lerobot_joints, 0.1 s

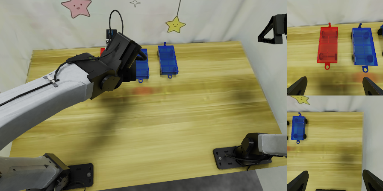R joints -12 78 98 -84 -7 -11, 276 -346 300, 45 3 -89, 2 -100 -3, 92. L joints -44 83 59 -32 -28 -32, 314 116 153, 69 -1 -73, -4 -100 -3, 92. Camera -38 87 631, 44 -11 -89, -12 -99 6
{"right_j1.pos": -11.8, "right_j2.pos": 77.7, "right_j3.pos": 98.0, "right_j4.pos": -84.5, "right_j5.pos": -7.3, "right_j6.pos": -10.8, "right_grip.pos": 100, "left_j1.pos": -44.1, "left_j2.pos": 82.6, "left_j3.pos": 59.0, "left_j4.pos": -31.8, "left_j5.pos": -28.0, "left_j6.pos": -32.0, "left_grip.pos": 100}

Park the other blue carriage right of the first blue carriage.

{"right_j1.pos": -11.8, "right_j2.pos": 77.7, "right_j3.pos": 98.0, "right_j4.pos": -84.5, "right_j5.pos": -7.3, "right_j6.pos": -10.8, "right_grip.pos": 100, "left_j1.pos": -42.3, "left_j2.pos": 79.1, "left_j3.pos": 57.2, "left_j4.pos": -31.5, "left_j5.pos": -26.9, "left_j6.pos": -30.4, "left_grip.pos": 100}
